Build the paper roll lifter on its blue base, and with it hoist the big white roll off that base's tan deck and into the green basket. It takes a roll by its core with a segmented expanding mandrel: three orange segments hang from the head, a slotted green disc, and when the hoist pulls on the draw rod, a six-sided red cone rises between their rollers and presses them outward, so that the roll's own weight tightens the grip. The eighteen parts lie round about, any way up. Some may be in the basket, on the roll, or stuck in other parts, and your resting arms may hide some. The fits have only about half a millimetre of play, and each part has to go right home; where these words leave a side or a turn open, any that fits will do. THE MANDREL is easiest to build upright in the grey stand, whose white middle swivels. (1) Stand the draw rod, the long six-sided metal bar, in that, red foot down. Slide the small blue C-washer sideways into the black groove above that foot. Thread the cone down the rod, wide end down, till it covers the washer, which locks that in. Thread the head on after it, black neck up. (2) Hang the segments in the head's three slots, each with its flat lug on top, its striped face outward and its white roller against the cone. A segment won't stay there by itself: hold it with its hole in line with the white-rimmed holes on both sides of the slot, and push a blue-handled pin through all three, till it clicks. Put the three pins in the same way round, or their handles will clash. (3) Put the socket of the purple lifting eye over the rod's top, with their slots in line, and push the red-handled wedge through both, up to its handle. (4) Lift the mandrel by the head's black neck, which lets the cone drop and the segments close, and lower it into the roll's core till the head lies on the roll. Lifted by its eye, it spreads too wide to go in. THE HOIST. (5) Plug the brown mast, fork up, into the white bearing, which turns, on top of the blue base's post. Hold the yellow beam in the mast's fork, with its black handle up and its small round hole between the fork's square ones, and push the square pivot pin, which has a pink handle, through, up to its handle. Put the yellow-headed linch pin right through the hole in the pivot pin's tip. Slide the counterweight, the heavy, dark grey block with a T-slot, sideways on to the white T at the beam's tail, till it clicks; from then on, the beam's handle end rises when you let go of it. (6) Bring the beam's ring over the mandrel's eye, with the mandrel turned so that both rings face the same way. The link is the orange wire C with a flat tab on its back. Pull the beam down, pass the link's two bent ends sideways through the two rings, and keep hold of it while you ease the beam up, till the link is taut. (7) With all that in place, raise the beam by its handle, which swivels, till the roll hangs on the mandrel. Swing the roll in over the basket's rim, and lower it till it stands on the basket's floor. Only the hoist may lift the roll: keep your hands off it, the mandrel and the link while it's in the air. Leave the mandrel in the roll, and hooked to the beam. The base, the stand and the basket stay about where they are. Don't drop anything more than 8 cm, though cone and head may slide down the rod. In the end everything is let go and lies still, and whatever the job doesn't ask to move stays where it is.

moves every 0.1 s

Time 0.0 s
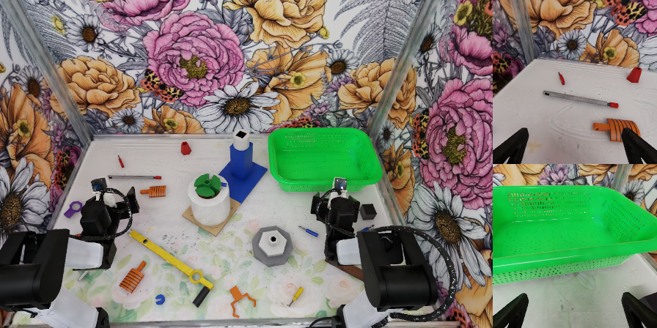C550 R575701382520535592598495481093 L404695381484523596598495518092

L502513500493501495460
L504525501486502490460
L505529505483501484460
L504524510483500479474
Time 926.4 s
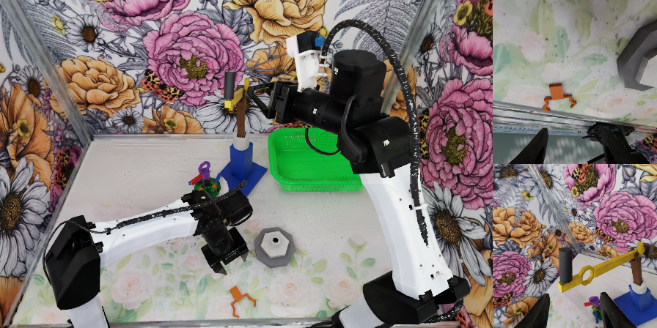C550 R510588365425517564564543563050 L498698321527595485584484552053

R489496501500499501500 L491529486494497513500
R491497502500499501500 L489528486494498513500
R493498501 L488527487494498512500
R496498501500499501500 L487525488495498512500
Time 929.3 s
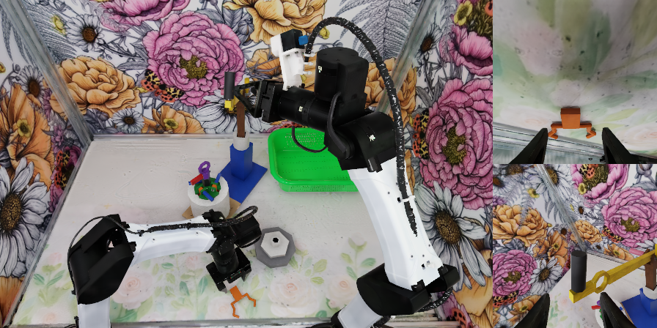C550 R504588365423517561561544566050 L498716315515597479584498554053

L504510499
L503508499501500499500
L503508499
L503508499500500499500
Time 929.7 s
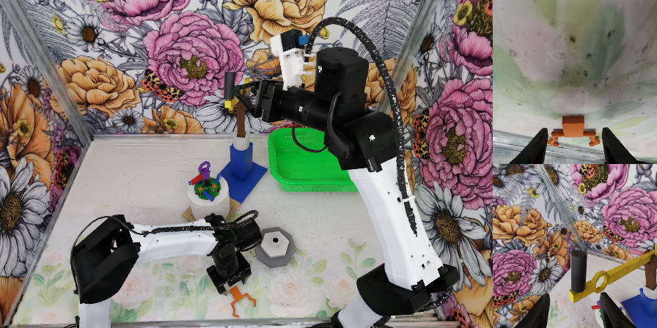C550 R504588365423517561561544566050 L497718314514597479584499554053

L502506499
L502506499500500500500
L501506498
L502505498
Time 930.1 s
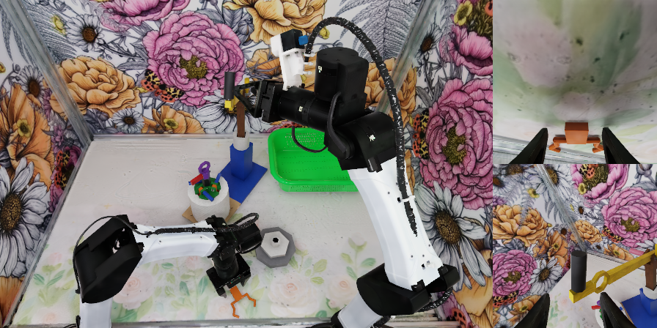C550 R504588365423517561561544566050 L497720313513597478584501554053

L502503499
L503501501
L504500502
L503500501
L503500501
L503500501
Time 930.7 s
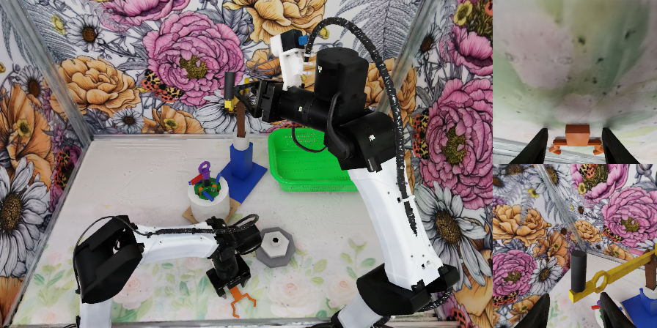C550 R504588365423517561561544566050 L497721313513597478584500554053

L502500501
hold
hold
hold
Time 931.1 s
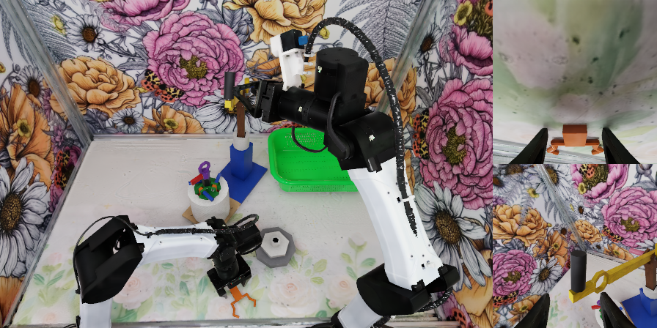C550 R504588365423517561561544566050 L497721313514597479584500554053

L500500500500500501460
L500500500500500501460
L500500500500500500465
L500500500499500500479
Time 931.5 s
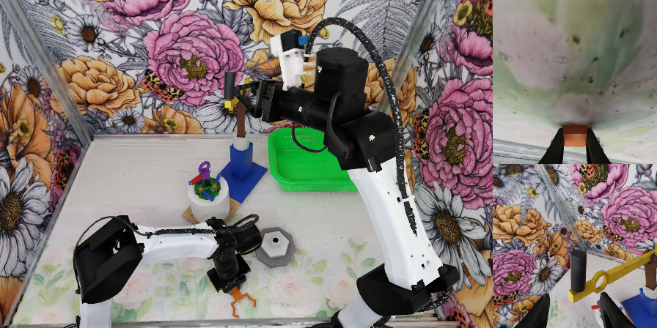C550 R504588365423517561561544566050 L497721313514597479584500554021

L500500500499500500480
L500500500499500500480
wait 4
R495501508500501500500
R491502515501502500500
R491502515
R490500513
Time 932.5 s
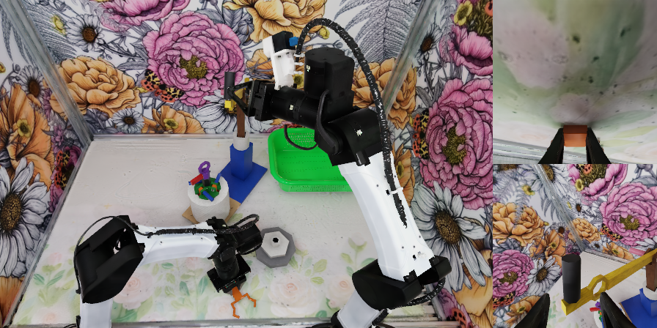C550 R501592370423519561563544564050 L497721313514597478584500554021

R491495508
R491492506502500502500
R493491505
R495492505
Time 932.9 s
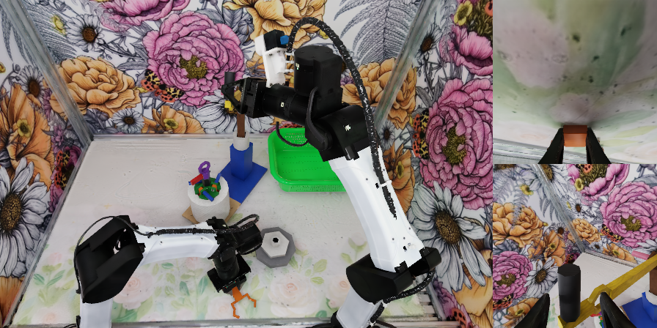C550 R498592372423519561562544564050 L497721313514597478584500554021

R495494503
R494493502
R495492502
R496491502
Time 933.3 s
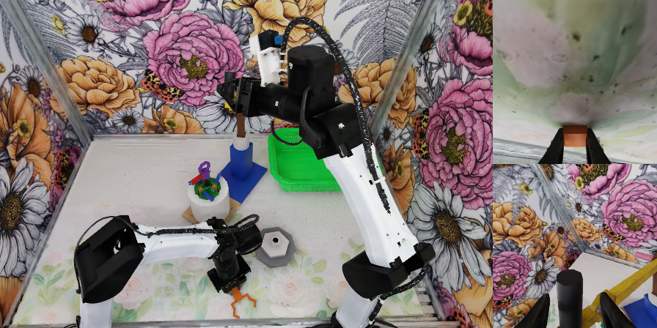C550 R495593373423519561562544564050 L498721313514597478584500554021

R497491502502500501500
R498491501
R499494499
R501497498
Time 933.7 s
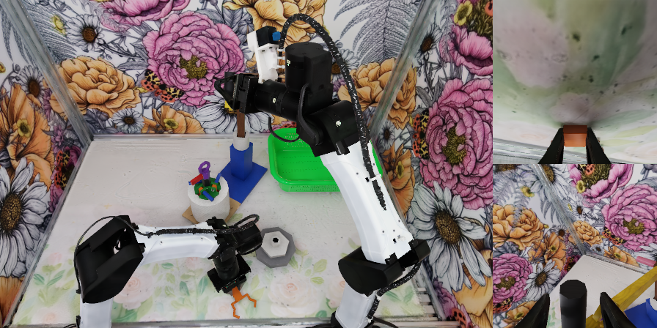C550 R494591374423517561562544565050 L498721313514597478584500554021

R501497498
R501498498
R501497498
R501498498
R501499498
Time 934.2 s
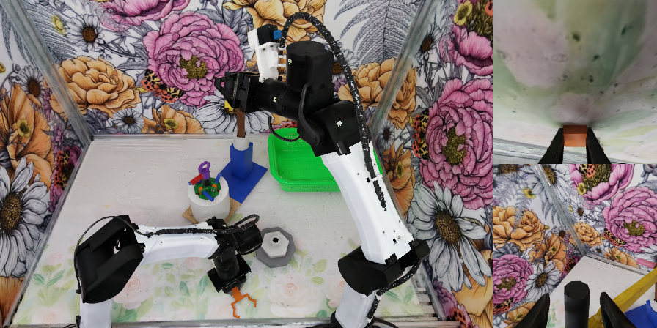C550 R494590374423516562562544566050 L498721313514597478584500554021

R501502499
R500503500
R500502500
hold
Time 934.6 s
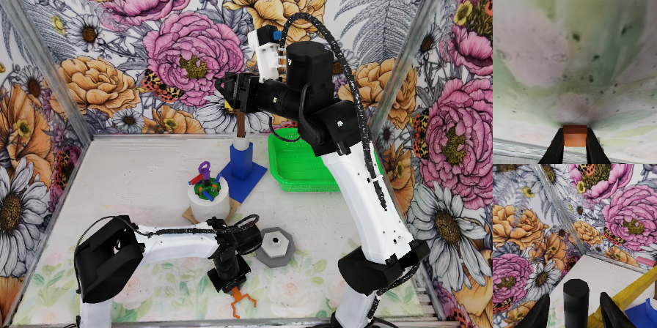C550 R495591374423517561562544565050 L498721313514597478584500554021

hold
hold
R500500500501500501460
R500500500500500501460
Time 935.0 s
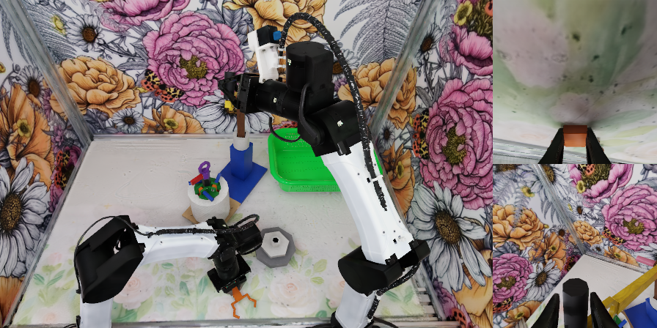C550 R494591374423518561562544565025 L498721313514597478584500554021

R500500500501500501469
R502498499501500500480
R502499499501500500481
R502498499500500500481
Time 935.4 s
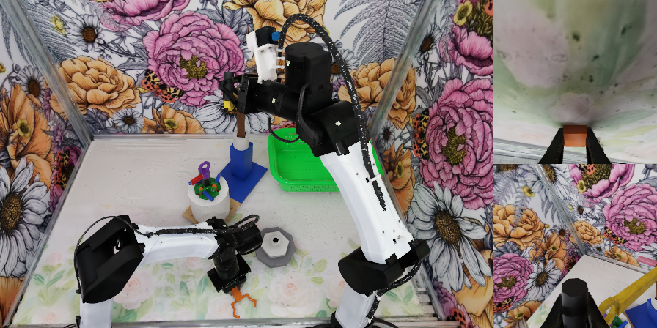C550 R494591374423517561562544565020 L498721313514597478584500554021

R502498499
R502498499
R501498499
R501498498
R500498498
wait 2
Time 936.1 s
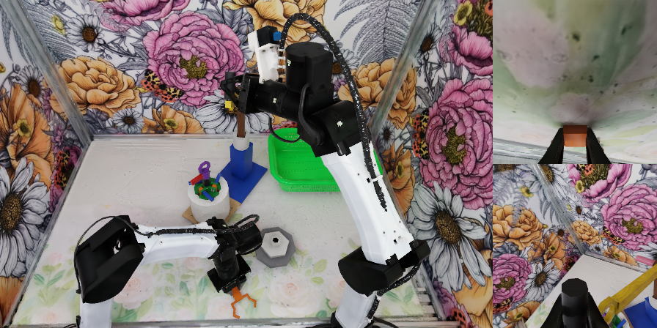C550 R495591374424518562563544564020 L498721313514597478584500554021

hold
hold
hold
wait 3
L498490499500500501490
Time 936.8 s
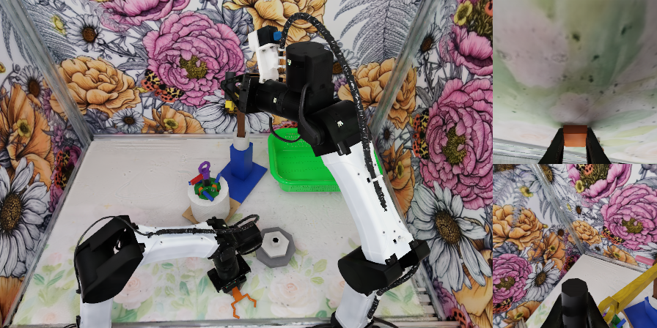C550 R495591374424518562563544564020 L497721313514597478584500554021

L496480498499500502490
L498475497498500501490
L502471496497500498490
L501471499498500497490
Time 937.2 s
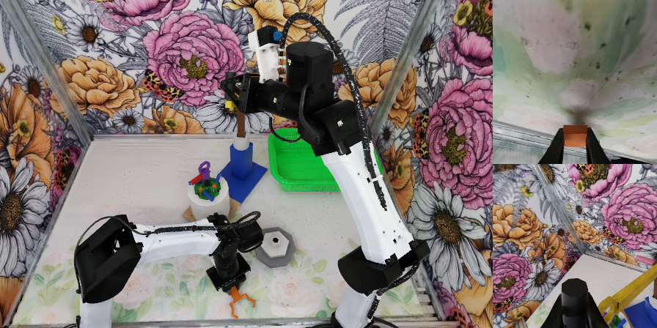C550 R495591374423518562562544564020 L497717312511596475584504554021

L500470502499500496490
L501467505501499495490
L502464507502498494490
L501460510503497492490
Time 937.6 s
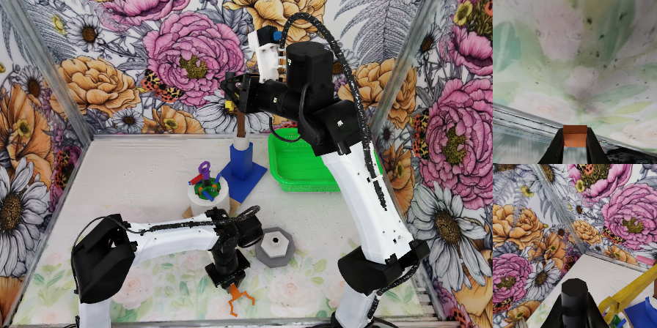C550 R495591374423518562562544565020 L496712312511596473584505554021

L499458513503496491490
L492460515503494490490
L486462516503492490490
L484460520505491488490
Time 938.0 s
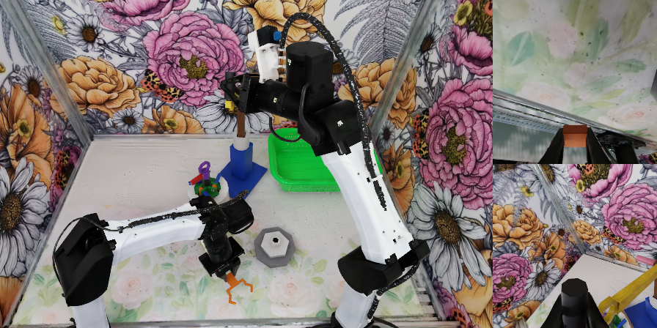C550 R495591374423518561562544565020 L494702317520595476580498560021

L484460524506490486490
L488468519505492488490
L485470519506491488490
L481471519506490488490
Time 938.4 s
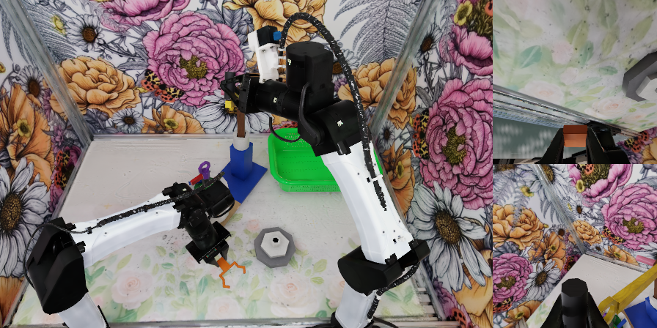C550 R495591374423518561562544565020 L488694324530594482573489568021

L479471521507490488490
L477468523509489487490
L476469522510489486490
L478473519509490487490
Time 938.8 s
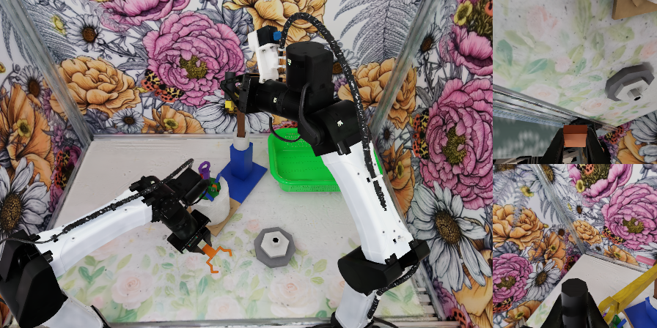C550 R495591374423518561562544565020 L478687330540591492561480576021

R500486500507501504490 L477473520511489487490
R500473500513503507490 L476472521513488486490
R501470500514503508490 L480476518512490488490
R503469497517505508490 L478474520514489487490
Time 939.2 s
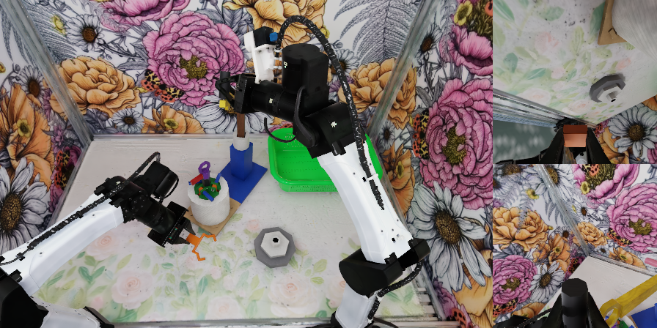C550 R492591374421514560558546567020 L469682335547588504548470582021

R504469495519506508490 L477473522516489486490
R507469495519507507490 L482478518514491488490
R505470494521507507490 L481474520518491487490
R502472492523507508490 L481473523520490486490
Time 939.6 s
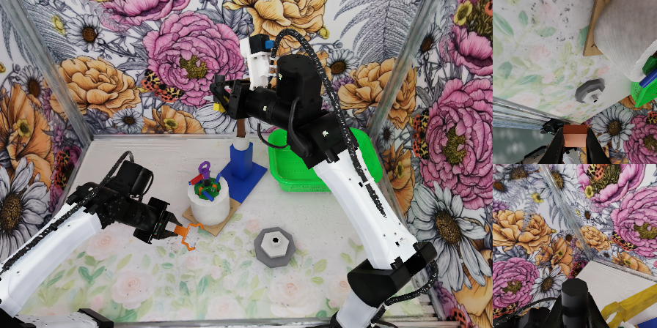C550 R489593373420508560556546569020 L460678339553583518534459585021

R498477489525506508490 L476470529523488484490
R495479488527506507490 L475465533527488483490
R492484488528505506490 L480462536530491483490
R489487489529505505490 L482460538533493484490
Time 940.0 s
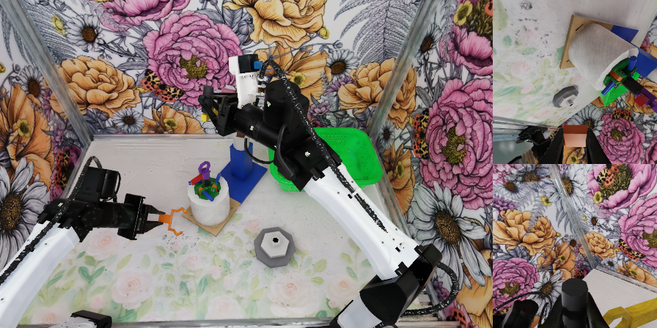C550 R482598371419497559554539575020 L450674346558571540514443581021

R488492489528504504490 L485458541535497485490
R487497490528503502490 L487455543537499486490
R495491491524504502490 L493458534532501490490
R494495492523504500490 L496459533532504491490
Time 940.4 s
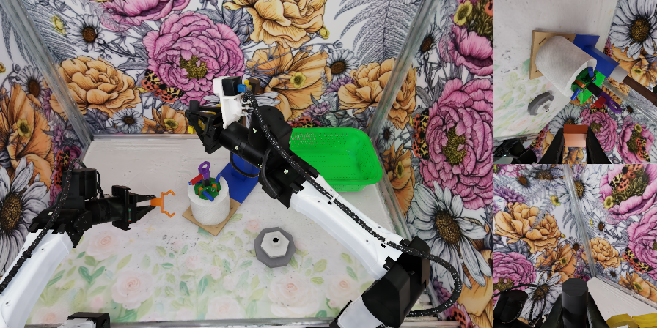C550 R475605369418488556552528581020 L444669355562554556503427568021

R491501493522503498490 L496460534533505492490
R492500493521503498490 L496466530529505493490
R489507495522502496490 L497469531529506494490
R486514496523502494490 L498467532531508495490
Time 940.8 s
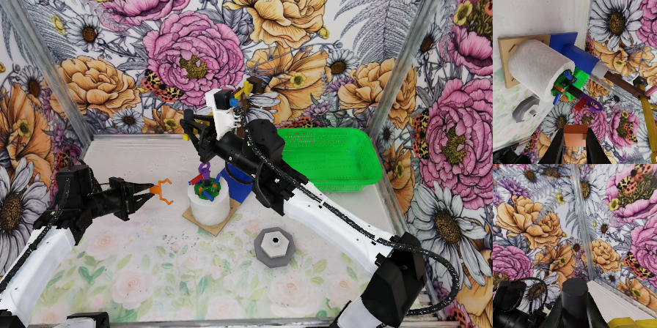C550 R471610368417484554551519584020 L442667363567541562498417556021

R485522496525502492490 L496462537535509496490
R487526497525502490490 L496456539537509497490
R490528499525503490490 L498455540537509499490
R492529500524503489490 L499456539537509501490
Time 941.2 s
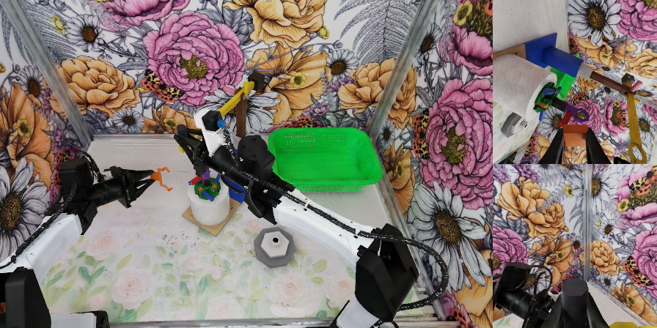C550 R467620367415482550550501586020 L440667375573527563497409542021

R495528501524504489490 L505454542535509502490
R498528503523504489490 L510450543534509502490
R501520503520504491490 L511450533531507502490
R502521504519505491490 L514451532530505503490
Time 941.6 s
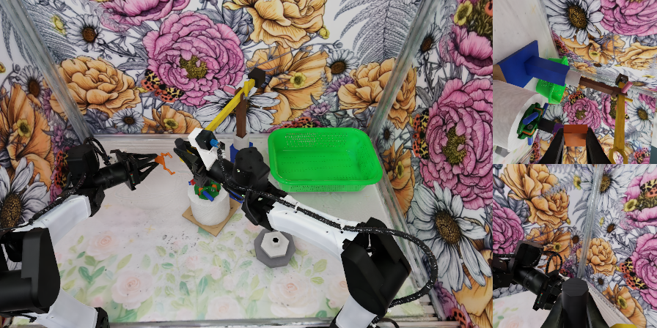C550 R465630367414483547550486586020 L441664388576518562499404528021

R502525504518505491490 L517453532529503503490
R503522504516505491490 L515456530526502503490
R503525506515504491490 L518460525524501502490
R504527507513504490490 L521461520523500502490
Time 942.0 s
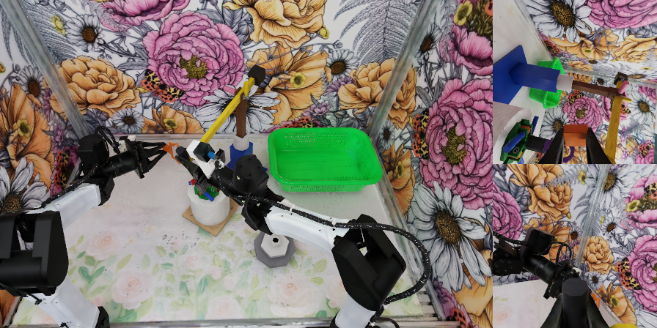C550 R464637368413484547550475583020 L447662397579512561501402519021

R504522507511504492490 L518463515521500501490
R504520507509504492490 L516469505518499501490
R504518506506504493490 L512473498516498501490
R505518506505504493490 L512476494514498501490
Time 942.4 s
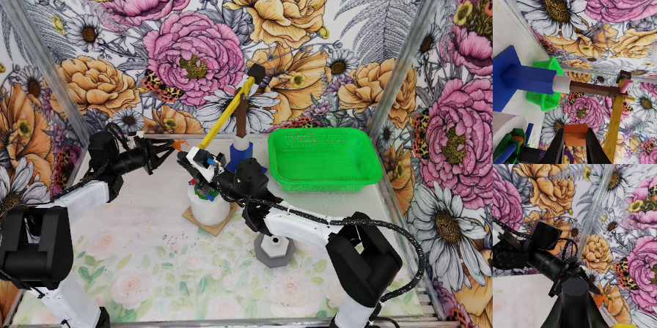C550 R465640368413484546549469582020 L451661399579511560502401515021

R504518506504504493490 L511478492513499501490
R504516506504504494490 L509476491514499500490
R503515505504504494490 L507471492515499500490
R503514504503503495490 L507469491515500500490
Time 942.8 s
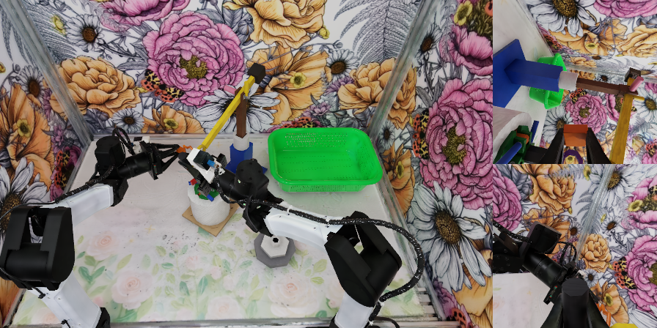C550 R465642369413485547549468581020 L455665397580513559503402518021

R503513504503503495490 L507466491515500500490
R503512504503503495490 L507465490516500500490
R503512504503503495490 L508466490515500500490
R502511504502503496490 L506466491515500500490
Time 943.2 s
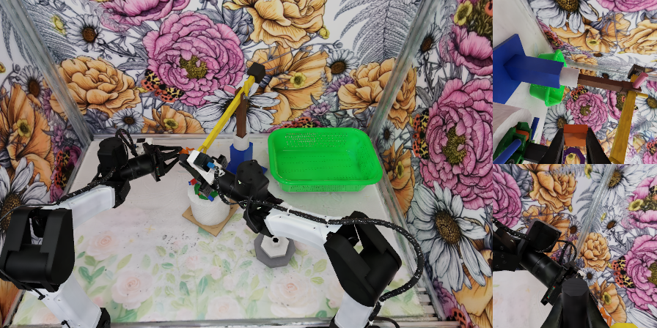C550 R465643369413486547549465580020 L458666395581514557503402519021

R501507503501502497490 L503466494516499499490
R501504502 L501466495516499499490
R501502502 L500466495516499499490
R501501502 L500464496516499499490
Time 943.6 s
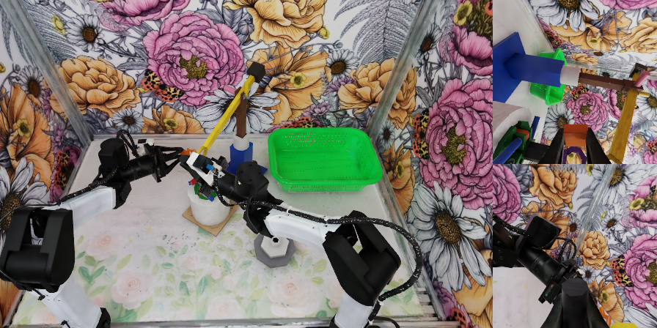C550 R465645369413487548549463579020 L458666395581513557503402518021

L500464496516499499490
L500467497515499499490
L501474498512499500490
L501485500508499500490
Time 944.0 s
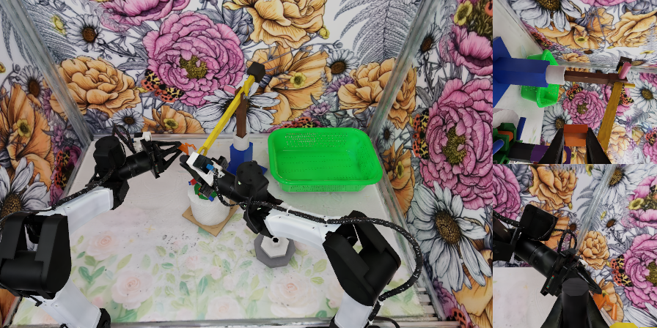C550 R465645369413487548549463579020 L458658394581507559503400509021

L500494501504500500490
L500498501
hold
L500502501
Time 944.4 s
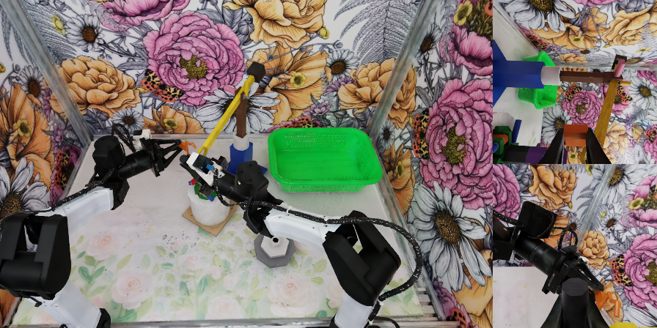C550 R465645369413487548549463579020 L458656394581505559503400504021

L500502501
L500503501
L500503501
L500503501
L500502501
L500502501
L500502501
L500502501
L500502501
L500502501
L500502501
L500502501
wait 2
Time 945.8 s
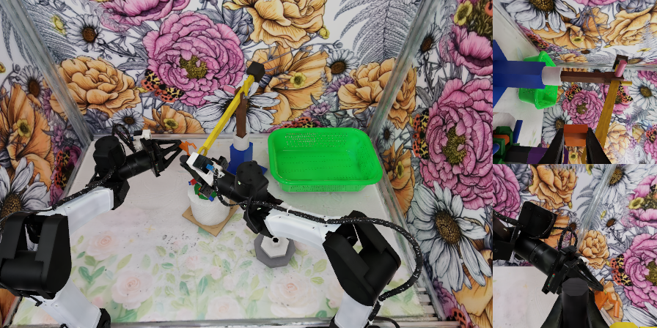C550 R466645370413487548549463579020 L458657394581505559503400505021

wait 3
L501498499501499500490
L502497498502499499490
L504497496
L505497495
L506497493
L506497492
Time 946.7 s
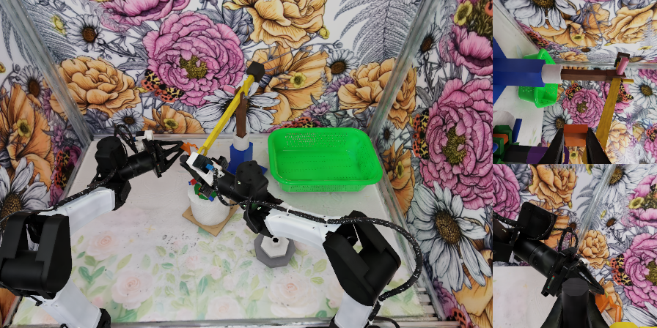C550 R465645370413487548549463579020 L460658393581506558503400505021

L505497492502498499490
L505496491502498498490
L504493491503498498490
L505490490503498498490
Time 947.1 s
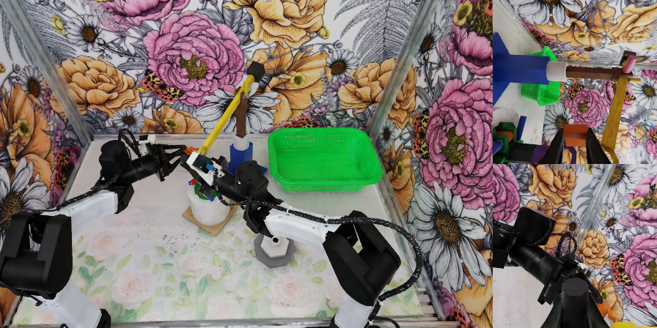C550 R466645370413487548549463579020 L462660392581507558503400507021

L505487490504498498490
L506485489504498498490
L506486489504498498490
L506488489503498498490
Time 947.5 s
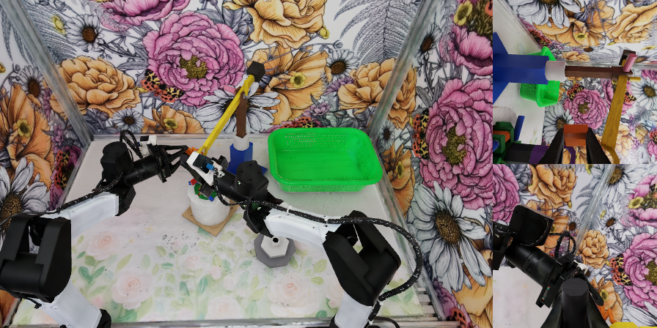C550 R466645370413487548549463579020 L463660391580506560504400506021

L508489487503500498490
L510489485503501498490
L511489485503502498490
L511489485503503498490
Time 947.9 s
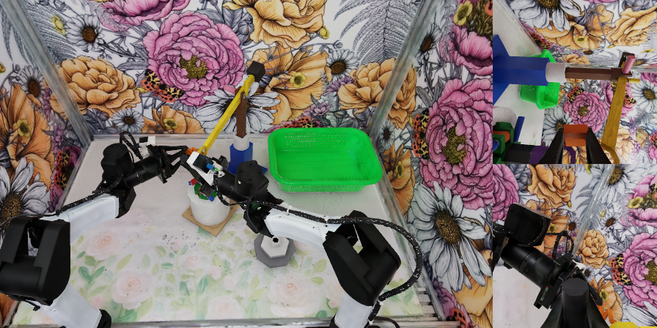C550 R466645370413487548549463579020 L463660391578506562503400506021

L511489486503504498490
L511489486503504498490
L511489486503504498490
L511489486503504498490
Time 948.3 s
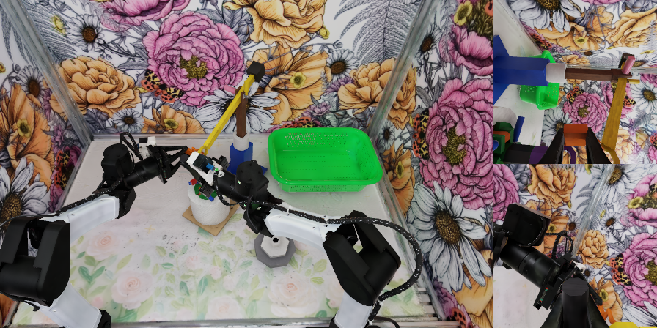C550 R466645370413487548549463579020 L463660391578506562503400506021

L500500500500500500490
L500500500500500500490
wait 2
L500492500502504500490
L500485499504507499490
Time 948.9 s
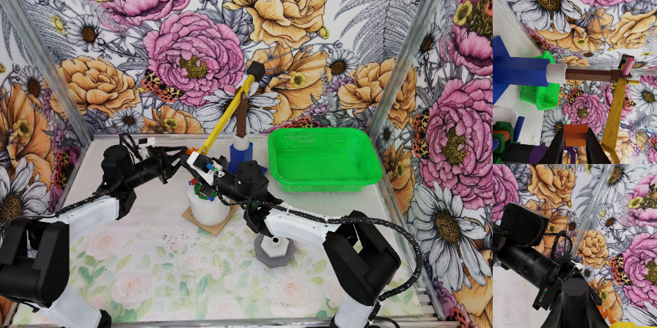C550 R466645370413487548549463579020 L462660391577506563503400507021

L498486500503507499490
L496488501503507499490
L493494504501504499490
L487499510
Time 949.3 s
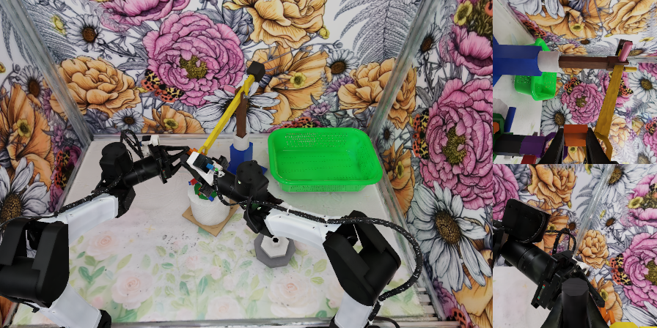C550 R466645370413487548549463579020 L465657388584504555502400504021

L486499513500496500490
L485500515500495500490
L484500517500494500490
L484500517499493500490
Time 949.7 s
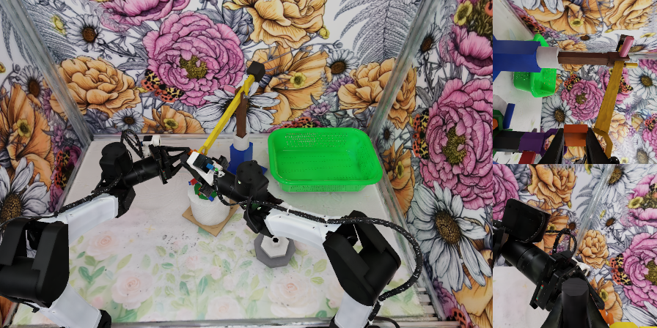C550 R466645370413487548549463579020 L466657387585504553502400504021

L484500518499493500490
L484500518499493500490
L486501516499493500490
L491503511498495500490
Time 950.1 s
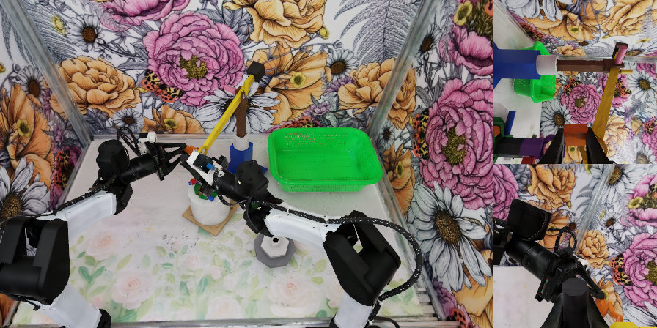C550 R466645370413487548549464579019 L462656390583503556502400503021

L496504506498497500490
L498503503
L499504501
L499504500
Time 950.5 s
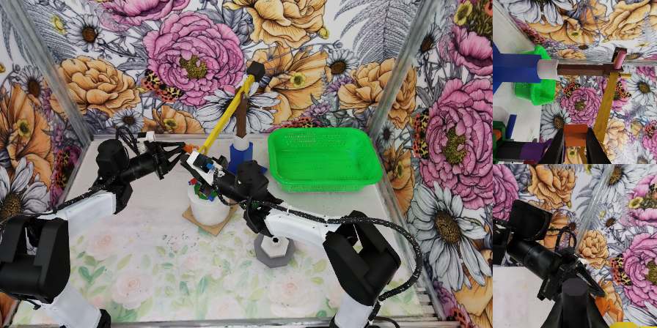C550 R466645370413487548549464579019 L462656391582503557502400503021

L500503500
L500503500
L500503499
hold
